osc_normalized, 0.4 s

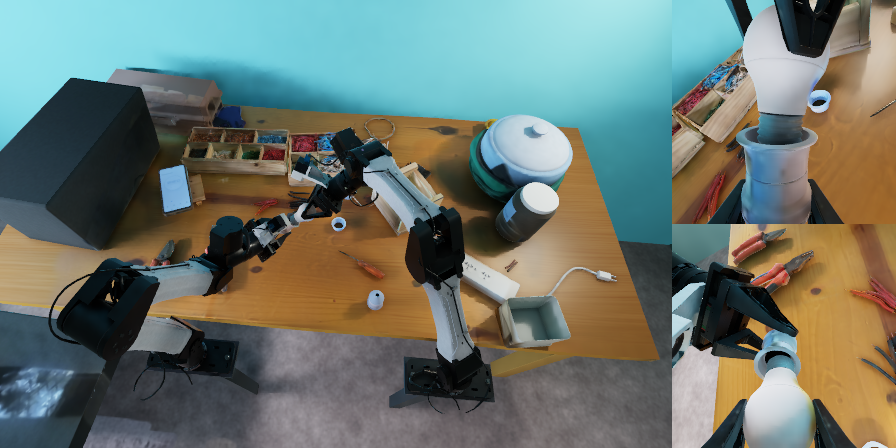R 345 64 171, -26 72 -65, 91 -5 -42, 45. L 320 131 113, 72 -58 -38, -69 -61 -38, 40. Camera -133 -33 935, 50 3 -86, 8 -100 2

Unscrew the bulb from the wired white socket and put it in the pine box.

[0.124, -0.239, 0.039, -0.084, 0.073, -0.370, 0.13, 0.007, 0.189, -0.033, -0.004, 0.270, 0.295, 0.37]
